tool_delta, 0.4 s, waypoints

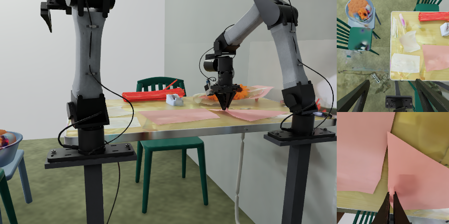R 227 230 1140, 3 100 -6, 84 0 54, 8. L -310 -52 936, -15 86 48, 95 0 31, 92. Camera 262, 0 22 98, 100 -1 0

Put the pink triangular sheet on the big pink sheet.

R537388369498505471492 L500500500
